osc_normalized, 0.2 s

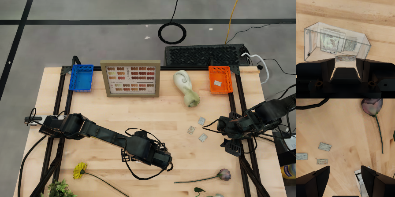R -71 -308 165, -15 31 -94, -92 30 24, 49. L -114 19 98, 18 -4 -98, -13 99 -6, 39. Camera -275 -10 1047, 40 2 -91, 1 -100 -1

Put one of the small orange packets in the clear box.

[0.000, 0.000, 0.000, 0.000, 0.000, 0.000, -0.21, 0.006, -0.013, -0.037, 0.016, -0.001, 0.011, 1.00]
